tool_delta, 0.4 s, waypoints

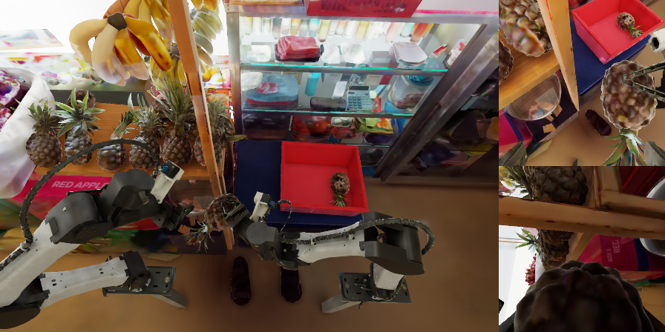R -70 745 335, -65 18 74, 23 97 -3, 80. L -189 634 313, 47 70 54, 77 -2 -64, 92. Camera 1555, 0 84 55, 100 0 0

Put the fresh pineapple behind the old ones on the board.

R506451498518503516459 L495530497499500498501
